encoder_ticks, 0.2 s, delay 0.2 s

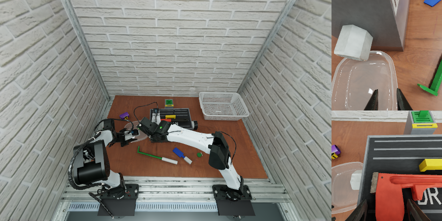R joints 65 124 114 -50 43 51, 323 118 189, 77 4 -64, 4 -100 -1, 57. L joints 16 85 42 -30 46 92, 294 263 87, 39 -64 -67, -92 -24 -31, 26. Camera -140 71 865, 65 -1 -76, 0 -100 2
2791,3464,3346,1483,2536,2626,57,2225,3013,2525,1706,2570,3090,26

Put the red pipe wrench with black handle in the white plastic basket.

2784,3462,3322,1507,2529,2611,57,2225,3013,2525,1706,2570,3090,27
